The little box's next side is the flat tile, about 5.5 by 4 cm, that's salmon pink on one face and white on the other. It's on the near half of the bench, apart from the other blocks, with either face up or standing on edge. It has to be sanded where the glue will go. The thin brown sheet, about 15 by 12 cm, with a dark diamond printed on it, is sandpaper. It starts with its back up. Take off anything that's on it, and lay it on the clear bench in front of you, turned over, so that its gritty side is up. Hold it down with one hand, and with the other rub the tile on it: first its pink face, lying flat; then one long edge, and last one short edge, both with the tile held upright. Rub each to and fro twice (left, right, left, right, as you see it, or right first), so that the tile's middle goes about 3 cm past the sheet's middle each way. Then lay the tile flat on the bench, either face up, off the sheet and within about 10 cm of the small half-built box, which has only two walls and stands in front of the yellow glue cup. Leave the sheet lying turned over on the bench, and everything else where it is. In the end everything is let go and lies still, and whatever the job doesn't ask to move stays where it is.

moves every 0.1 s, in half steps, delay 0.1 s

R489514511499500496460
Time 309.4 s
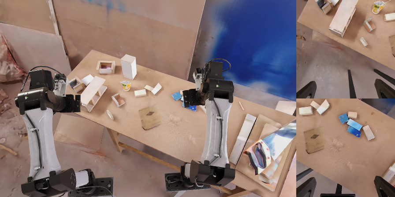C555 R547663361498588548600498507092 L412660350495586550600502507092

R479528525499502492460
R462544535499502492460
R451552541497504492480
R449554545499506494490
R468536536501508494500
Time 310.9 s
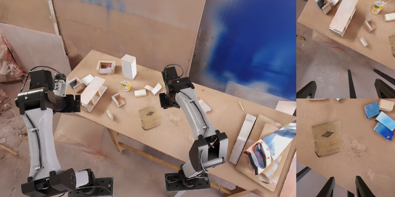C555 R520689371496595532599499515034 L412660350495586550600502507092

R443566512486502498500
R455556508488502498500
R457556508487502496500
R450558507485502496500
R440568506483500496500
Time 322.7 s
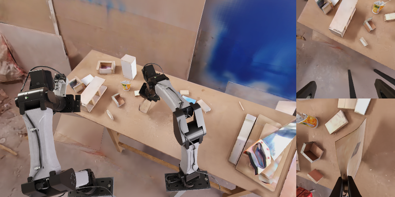C555 R492705395477590537586536465009 L412660350495586550600502507092

R514422561543552539491
R518422562545554536491
R524422561545556534491
R528420561547558534491
R530416561547560534491
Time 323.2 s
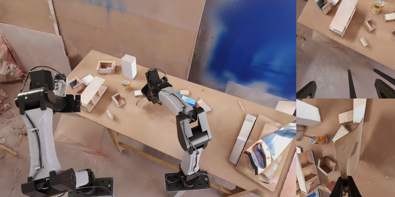C555 R494705399475581552567554448009 L412660350495586550600502507092

R534416558547560534491
R534414558547560534491
R533414554547560534491
R533416552547560536491
R527414549545558538491
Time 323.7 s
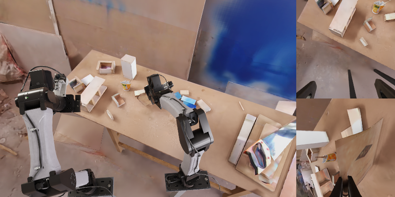C555 R499706405483572568540568438009 L412660350495586550600502507092

R520414546546554540491
R512428527541544537491
R505450505534534532491
R505472479525524521491
R510474466522518515491
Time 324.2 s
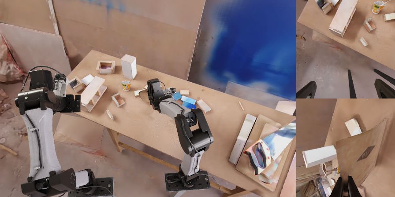C555 R502709406491564576514576437009 L412660350495586550600502507092

R508464471522514511491
R509460464523512507491
R510458456523512507491
R509454464523510505491
R509452460525510507491
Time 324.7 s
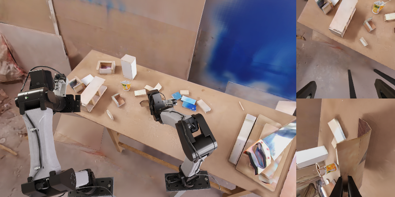C555 R504716394493566574511575434009 L412660350495586550600502507092

R507454459527510508491
R505466447526510511491
R501472449526508513491
R497478462526508515491
R494486469526508517491
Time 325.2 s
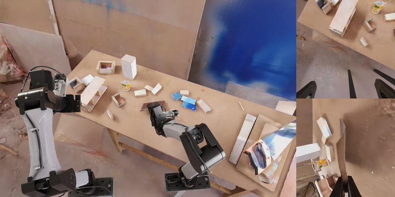C555 R505722380492566575510575435009 L412660350495586550600502507092

R495496478522508515491
R496500486520508514491
R496494499520508512491
R498496502515508508491
R503498504513508504491
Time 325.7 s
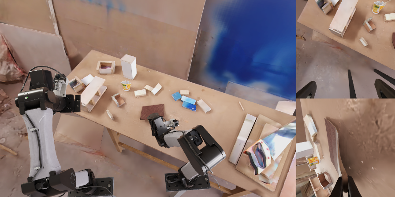C555 R505730371490566574509575434009 L412660350495586550600502507092

R504496503510508503491
R504494503510508501491
R503492506510508501491
R503490506510508501491
R505490505510508501491
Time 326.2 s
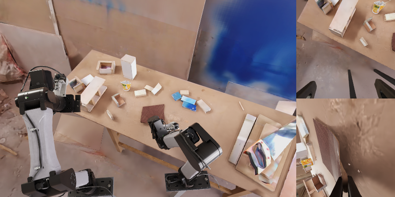C555 R506735369491569572509572432009 L412660350495586550600502507092

R505490505510506501491
R505492505510506499491
R505488507510506501491
R503484510512506500491
R504482512512506500491
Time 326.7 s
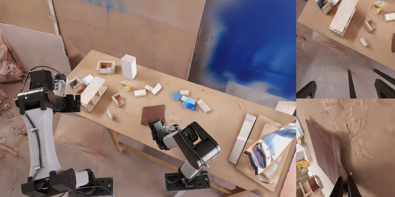C555 R506737367491570570509571430009 L412660350495586550600502507092

R502480512512506500491
R502480512512506500491
R502480512512506500491
R502482512510506501491
R501484510508504501491
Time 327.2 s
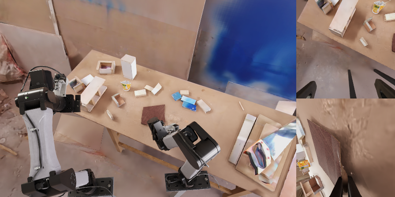C555 R507737368492569572509572431009 L412660350495586550600502507092

R501486506506504501491
R499490504
R498492502
R498494502
R498494502
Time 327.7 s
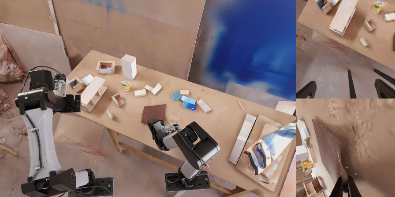C555 R507736369494567574508574433009 L412660350495586550600502507092

R498496502
R498496500
R498496502
R498496500
R498496500
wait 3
